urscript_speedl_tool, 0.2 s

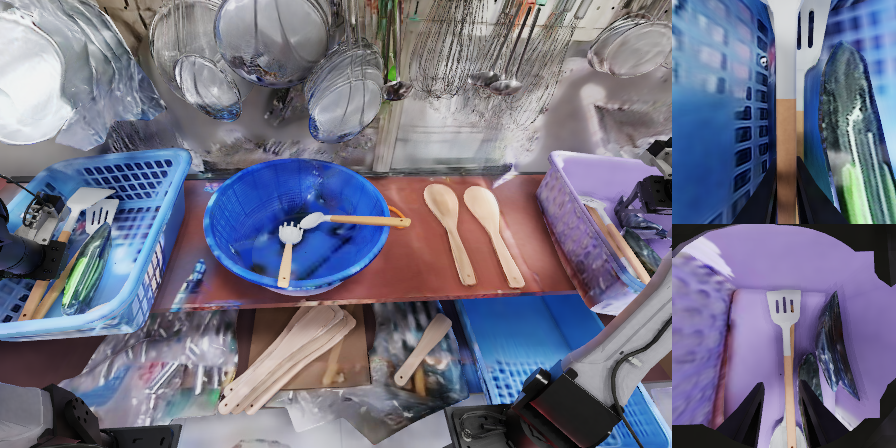R 658 444 475, 3 89 45, 100 -1 -6, 40. L -523 508 346, -27 86 43, 96 27 7, 17. Camera 558, 2 74 68, 100 -3 0

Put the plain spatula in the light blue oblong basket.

speedl(in_tool([-0.001, -0.003, 0.001, 0.00, 0.00, 0.00]), a=5) # right
rq_move(145) # right
speedl(in_tool([0.005, -0.001, 0.003, 0.02, 0.02, -0.01]), a=5) # left
rq_move(165) # left
